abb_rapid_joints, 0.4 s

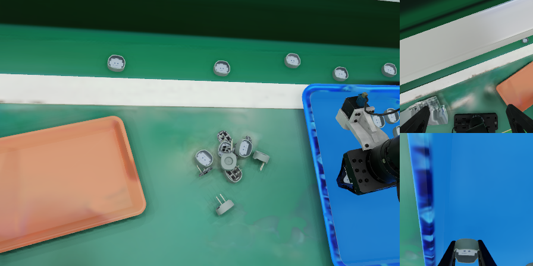R joints -11 102 67 -54 0 -41, 305 -370 39, 1 0 -100, 49 -87 0, 28. L joints 22 62 90 -92 11 20, 189 353 302, 47 -1 -88, 0 -100 1, 95. Camera 0 1 705, 40 -15 -90, 25 -93 26
T_ROB_R: MoveAbsJ [-11.2,101.7,66.6,-54.5,0.2,-40.7], vmax, fine, tool0;
T_ROB_R: g_MoveTo 27.6;
T_ROB_L: MoveAbsJ [22.1,62.3,90.1,-91.9,10.8,19.6], vmax, fine, tool0;
T_ROB_L: g_MoveTo 94.6;

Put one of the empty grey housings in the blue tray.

T_ROB_R: MoveAbsJ [-11.5,103.3,63.9,-50.9,0.2,-41.8], vmax, fine, tool0;
T_ROB_R: g_MoveTo 20.7;
